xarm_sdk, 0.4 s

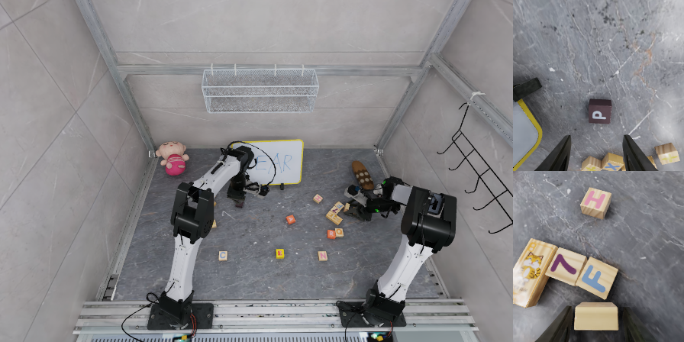R 381 -325 14, 30 62 -73, 90 -44 -1, 48. L 412 129 63, 3 -1 -100, -98 21 -3, 51. Camera -124 72 884, 63 -1 -77, -1 -100 1
right.set_servo_cartesian([381.2, -324.5, 13.6, -179.1, -43.5, 63.1])
right.set_gripper_position(435)
left.set_servo_cartesian([411.7, 128.8, 63.1, -178.1, 0.1, -102.2])
left.set_gripper_position(468)

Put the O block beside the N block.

right.set_servo_cartesian([382.3, -321.0, 16.6, -178.6, -44.6, 63.0])
right.set_gripper_position(446)
left.set_servo_cartesian([410.0, 131.1, 43.1, -180.2, 0.2, -102.6])
left.set_gripper_position(476)
